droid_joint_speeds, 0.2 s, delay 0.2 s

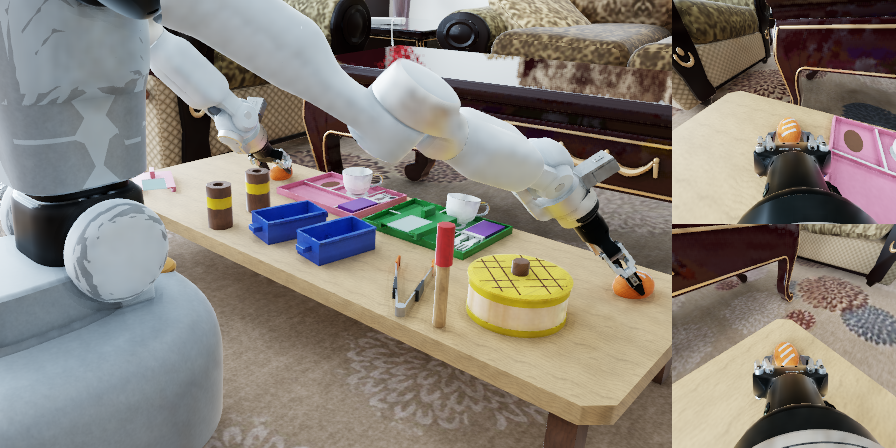R joints -3 61 -19 27 86 -21 34, 698 -591 210, 46 -45 -77, -70 -71 0, 67. L joints 159 60 -77 -57 -138 -15 -32, 739 346 211, 71 28 -64, 36 -93 0, 62. Camera -434 -880 733, 70 61 -37, 66 -75 1

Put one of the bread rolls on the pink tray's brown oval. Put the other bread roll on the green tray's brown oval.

[-0.01, 0.00, 0.00, 0.00, 0.00, 0.00, -0.02, 0.42, 0.00, 0.00, 0.00, 0.00, 0.00, 0.01, 0.00, 0.47]
